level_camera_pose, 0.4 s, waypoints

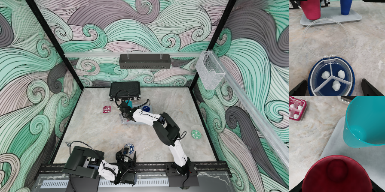R -132 822 488, -25 83 50, 89 0 45, 74. L -102 886 232, 20 42 89, 97 0 -22, 91. Camera 898, 1 77 64, 100 -1 0
R467706372475583550589500545074 L474722308520542589597500478091

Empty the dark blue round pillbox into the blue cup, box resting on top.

R467708373476583551590499544064 L474722308520544588597501477092
